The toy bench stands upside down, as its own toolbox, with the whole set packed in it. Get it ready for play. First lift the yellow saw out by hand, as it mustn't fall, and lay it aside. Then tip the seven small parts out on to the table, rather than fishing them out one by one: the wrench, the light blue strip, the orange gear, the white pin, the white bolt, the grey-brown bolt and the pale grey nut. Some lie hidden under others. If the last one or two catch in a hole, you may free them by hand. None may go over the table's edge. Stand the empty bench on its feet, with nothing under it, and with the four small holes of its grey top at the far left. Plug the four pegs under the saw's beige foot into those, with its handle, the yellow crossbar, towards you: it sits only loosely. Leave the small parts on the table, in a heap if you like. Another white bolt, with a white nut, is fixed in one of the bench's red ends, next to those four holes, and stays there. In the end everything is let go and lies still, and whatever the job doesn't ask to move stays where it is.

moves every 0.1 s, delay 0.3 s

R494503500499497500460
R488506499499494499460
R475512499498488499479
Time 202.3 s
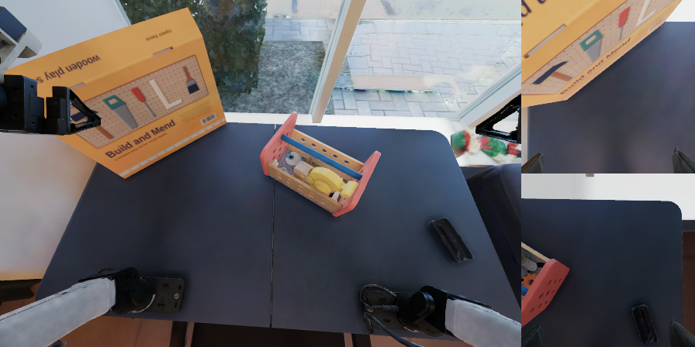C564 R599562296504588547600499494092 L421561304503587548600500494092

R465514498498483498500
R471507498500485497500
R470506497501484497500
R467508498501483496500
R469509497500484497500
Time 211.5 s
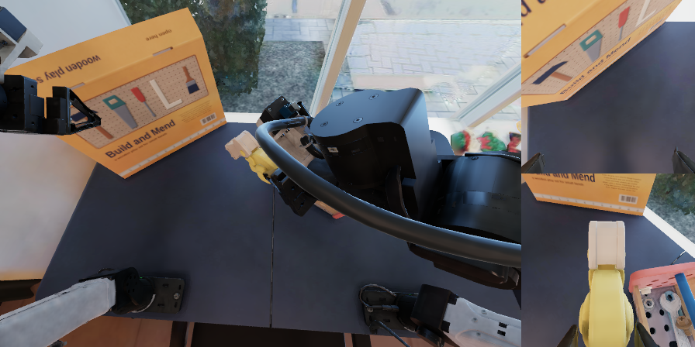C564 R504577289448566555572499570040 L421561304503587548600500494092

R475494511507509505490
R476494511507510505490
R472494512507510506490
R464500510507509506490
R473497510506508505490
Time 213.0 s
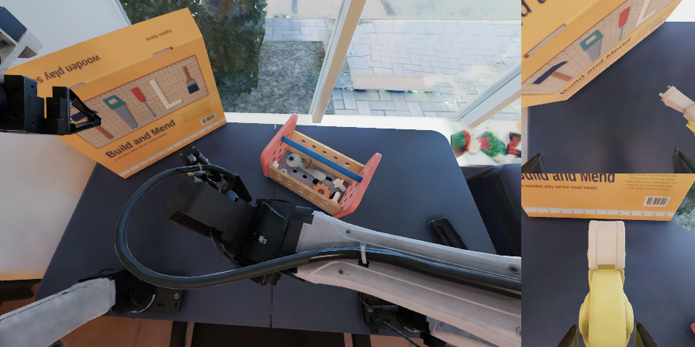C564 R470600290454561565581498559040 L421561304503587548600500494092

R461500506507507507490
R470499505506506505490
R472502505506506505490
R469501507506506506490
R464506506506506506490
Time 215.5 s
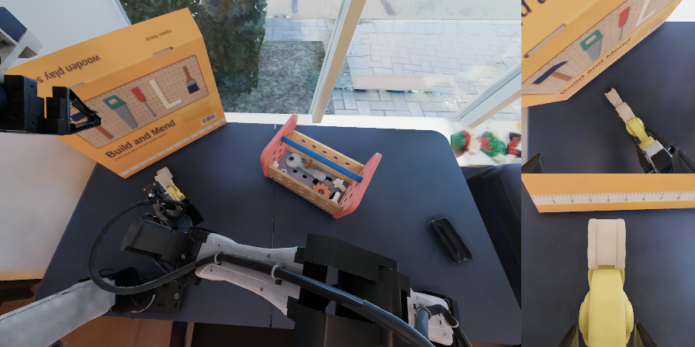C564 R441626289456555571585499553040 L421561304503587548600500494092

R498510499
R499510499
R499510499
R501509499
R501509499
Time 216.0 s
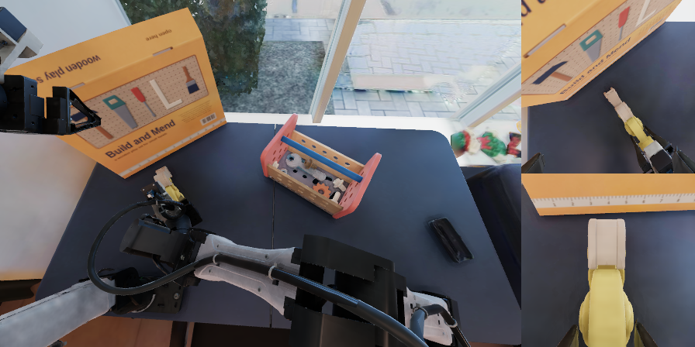C564 R440626290456553573585499552040 L421561304503587548600500494092

R501509499
R501507499499499498527
R500506500499499499527
R500503500500500500523
R500489502
R499473502502501503500
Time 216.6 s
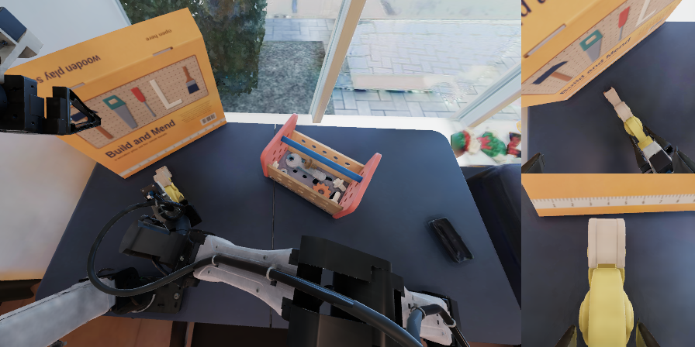C564 R440631289457555572585498553065 L421561304503587548600500494092

R499466503502501504500
R500448503502501504500
R500429504502502506500
R496426505502502509500
R490423506504502513500
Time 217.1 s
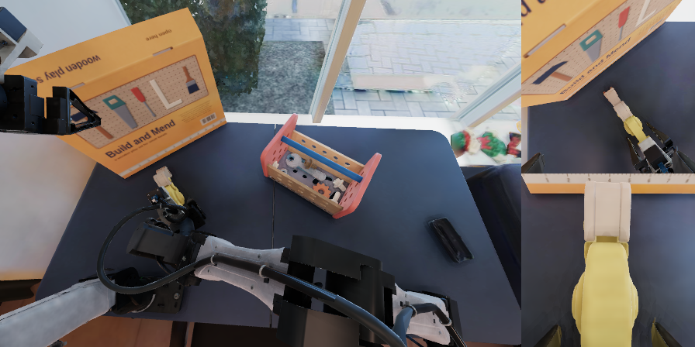C564 R442634288460558571585494553065 L421561304503587548600500494092

R504416508501505513500
R507428507500504511500
R516417509499507513500
R512427509500506512500
R521431511498508511500
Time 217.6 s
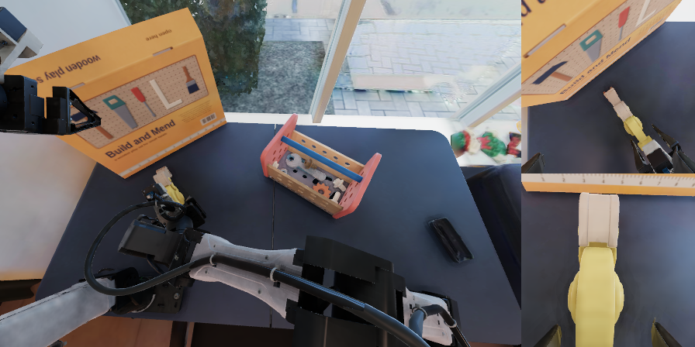C564 R445625288463561570586494551065 L421561304503587548600500494092

R530437513496510510500
R539437515494511510500
R531440514496510511500
R533444512496510511484
R537450510494510509484
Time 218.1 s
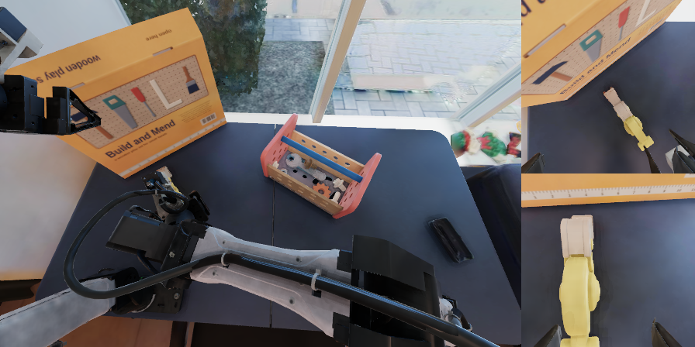C564 R452614289467566568589497545065 L421561304503587548600500494092

R544451510493511508492
R534452511495510509500
R535452510496510510500
R539455508494510509500
R546454509493511508500
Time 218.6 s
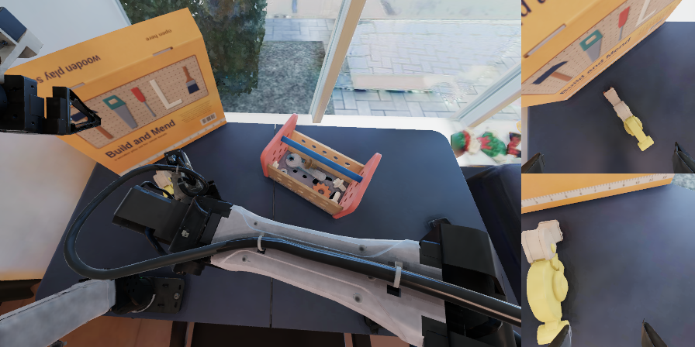C564 R466605292475573564594504533050 L421561304503587548600500494092

R537456509496510509500
R537457509496510509500
R541462506494510507500
R548461508493511507500
R537461508496509508500
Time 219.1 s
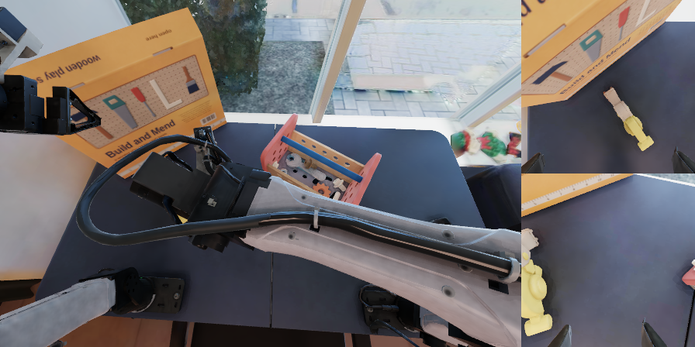C564 R477599294480578559597508523050 L421561304503587548600500494092

R537460506497509508500
R540462504495509507500
R546460506494511507500
R535459507498509509500
R533458507498509510500
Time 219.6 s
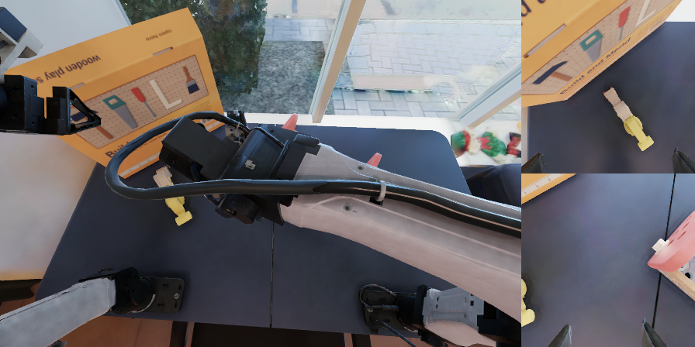C564 R492595295488586550599508510050 L421561304503587548600500494092

R538460506497509509500
R545460508496511509500
R533460508499509510500
R533463506499508510500
R537467505498509509500
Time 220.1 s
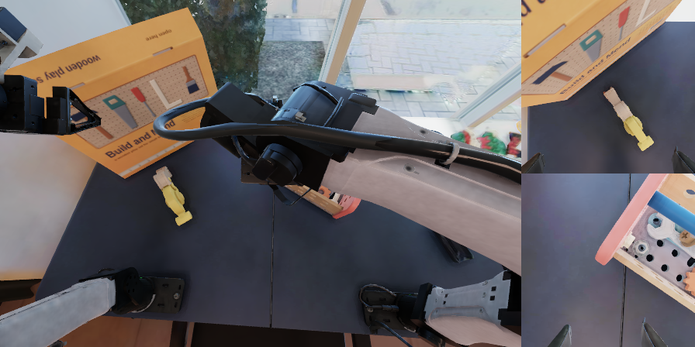C564 R508592298495592539600507495050 L421561304503587548600500494092

R546469505496510508500
R536470503499508507500
R535472502499507507500
R539473502497507506500
R546473504496509506500
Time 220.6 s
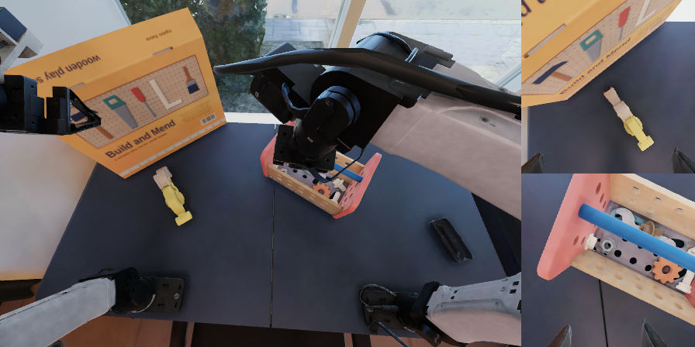C564 R522590301497596529598509480050 L421561304503587548600500494092

R534472504500506506500
R532472504501505506500
R537474502499505506500
R545475504498507505500
R534476504501504505500
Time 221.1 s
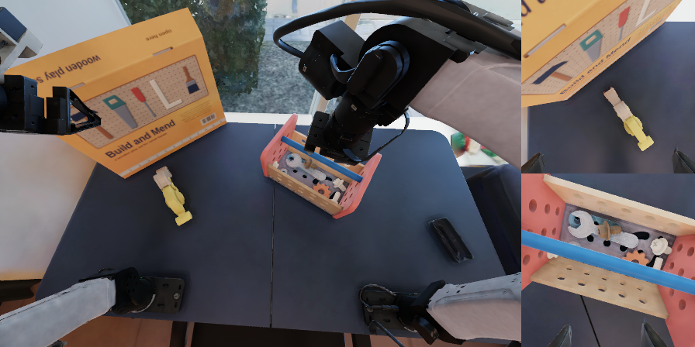C564 R537589303499599515594506465050 L421561304503587548600500494092

R530482504501503505500
R533489503499503504500
R541494503497505503500
R531494502498503502500
R526499501498502502500
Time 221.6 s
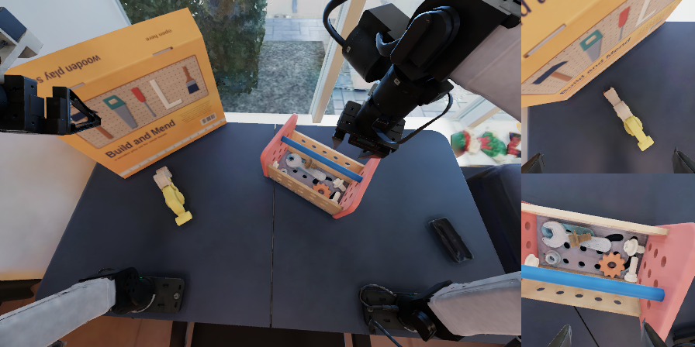C564 R552589305498600506588505454050 L421561304503587548600500494092

R523503500497501502500
R525504499497502501500
R524505498497502500500
R520504496497501500500
R516502495
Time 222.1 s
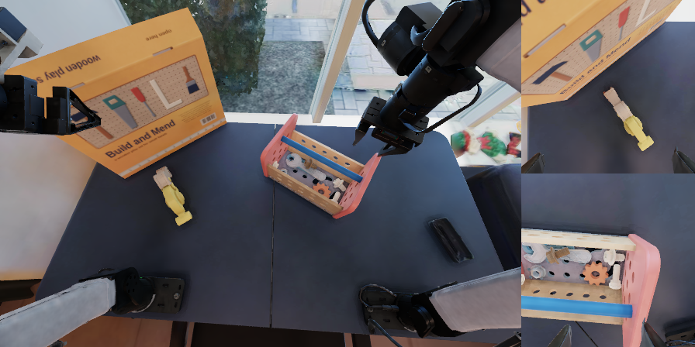C564 R562592308497600500585503447050 L421561304503587548600500494092

R514500495499499500500
R513499495499499500500
R513499496499500500500
R513500496
R513499495499500500500
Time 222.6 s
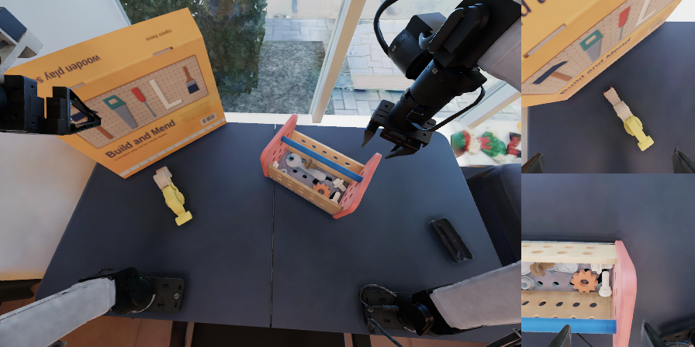C564 R566594308497600497583501445050 L421561304503587548600500494092

R512498495
R509497495
R507495495
R505495494
R505495494
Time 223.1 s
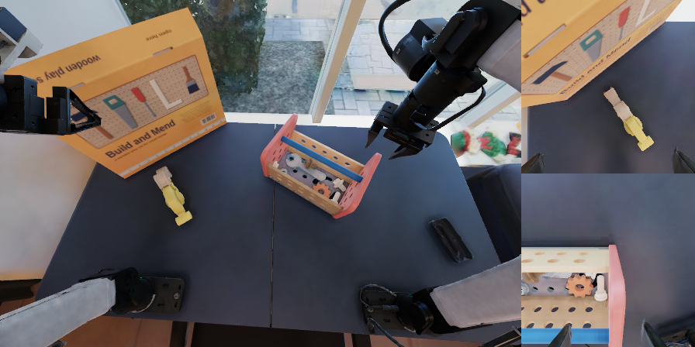C564 R569596308497600495582500443050 L421561304503587548600500494092

R506495494
R506494495
R505493496
R503492496
R501492497
R501493498
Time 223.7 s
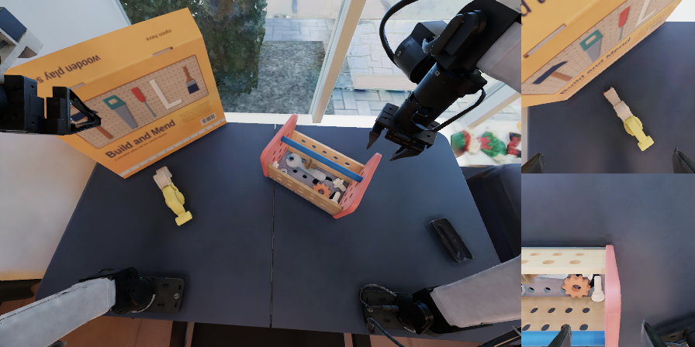C564 R570597308497600493583499444050 L421561304503587548600500494092

R501495499
R501498500
hold
hold
hold
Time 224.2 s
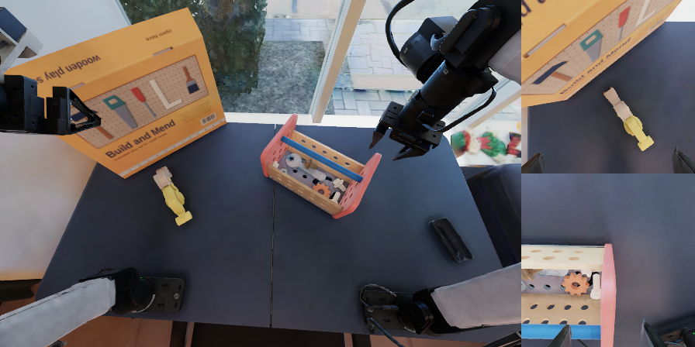C564 R570595307496600495583500444050 L421561304503587548600500494092

R499506499498501502500
R498512499496501503500
R497521498492501505500
R496526498491501507500
R495529499490500507500
R495525501492500506500
R494522503493500505500
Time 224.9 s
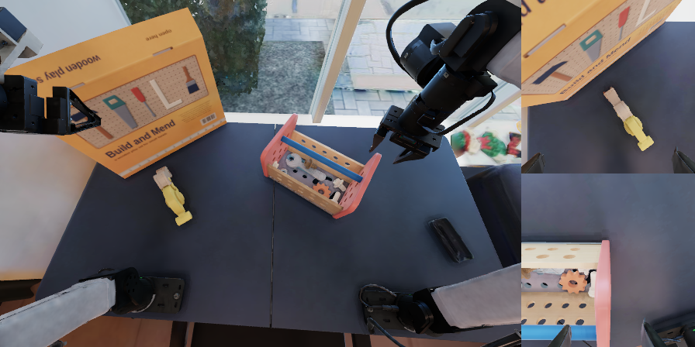C564 R571597305493599490582500443050 L421561304503587548600500494092

R495520504494500505500
R495521504494500504500
R496521503494500504500
R496520503494500504500
R496517503495500503500
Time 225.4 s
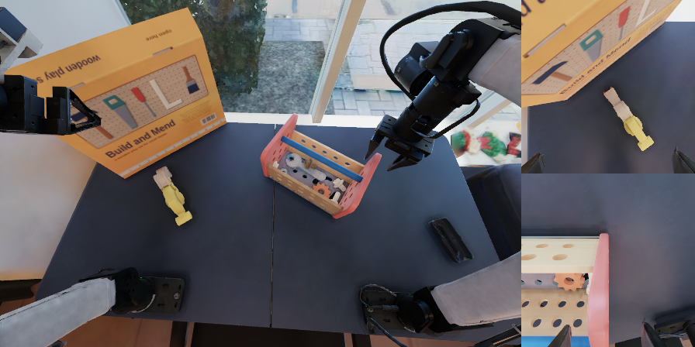C564 R570603304487598482582500442050 L421561304503587548600500494092

R496518503495500503500
R496518503495500503500
R497517503496500503500
R497515503497500502500
R498512503497500502500
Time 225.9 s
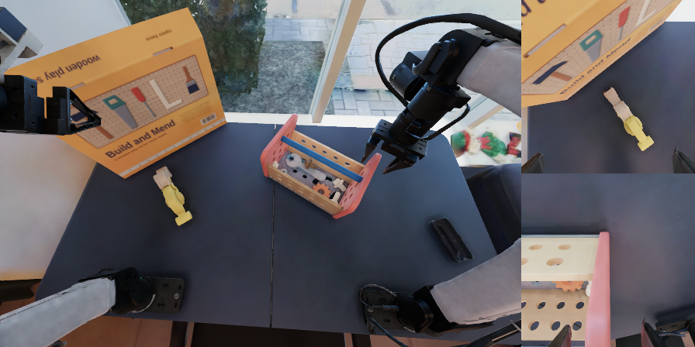C564 R569606304485596479582500442050 L421561304503587548600500494092

R498511503
R498510504
R498510503
R498508503
R498504503500500500460
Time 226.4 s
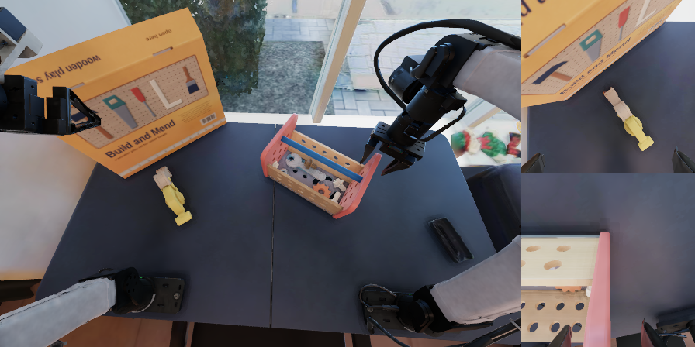C564 R569608304483596476582500442050 L421561304503587548600500494092

R499501502501500500460
R499500501500500500472
R500500501500500499486
R500500501500500499487
R500500501500500499487
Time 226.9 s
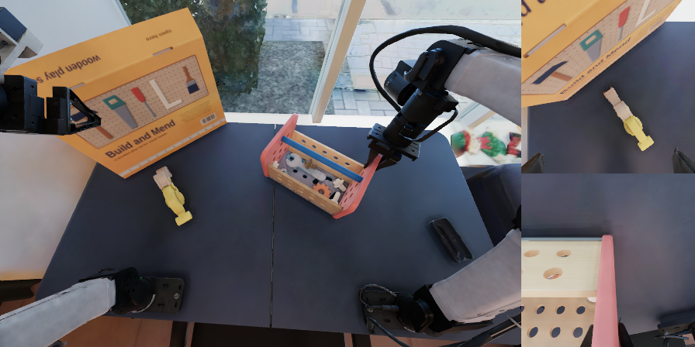C564 R569610304482595476582500443014 L421561304503587548600500494092

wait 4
R500496501501500501490
R499492501502500502490
R497486503506499506490
R495479504511498510490
R494476504515496515490
R493473504520494521490
R489472506523492525490
R485472508526490527490
R481473508526487529490
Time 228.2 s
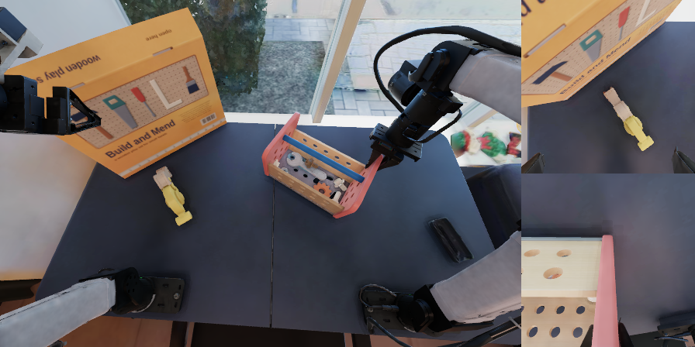C564 R571610304478595479582506443014 L421561304503587548600500494092

R478473506526485530490
R476472507526483528490
R474470507527482527490
R473467508528480523490
R474463508529479520490
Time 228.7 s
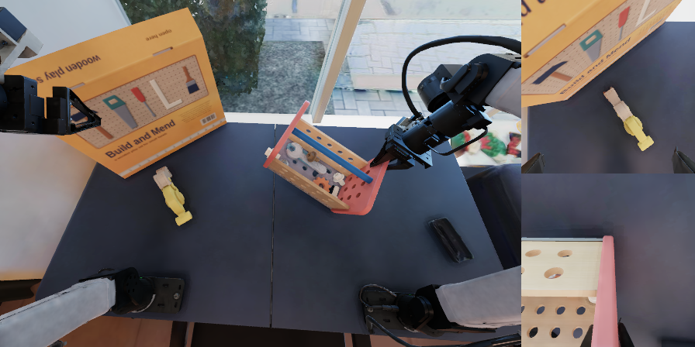C564 R572609305460592495583533455014 L421561304503587548600500494092

R475460508530478516490
R476458509531478514490
R476457508531479513490
R476457506530479512490
R475458505529478512490
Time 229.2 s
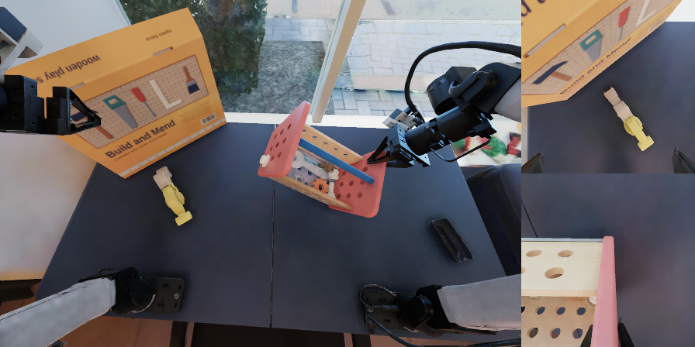C564 R570608308452588505586548483014 L421561304503587548600500494092

R475458504529478511490
R475460503528477511490
R474460502528476511490
R474462500527476511490
R473462500527475511490
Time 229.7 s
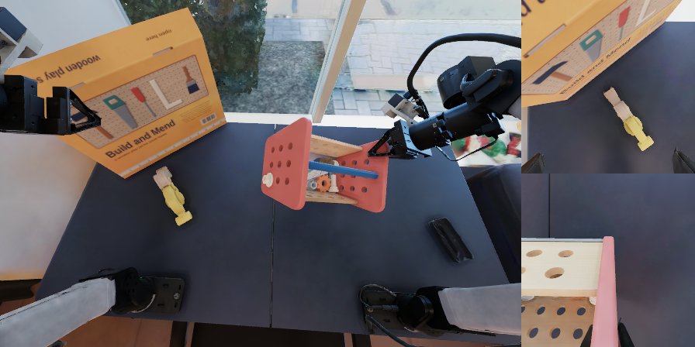C564 R570603312451586516587546516014 L421561304503587548600500494092

R474464500526475511490
R473465499525475512490
R474467500525475513490
R474469500525475515490
R475471498524475516490
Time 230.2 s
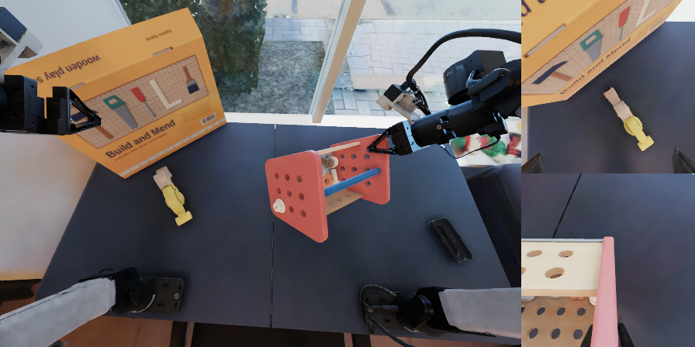C564 R568601315448582521579537549014 L421561304503587548600500494092

R475473498522475517490
R476475498521475519490
R477477499519476520490
R478479500518476522490
R479481501517477522490
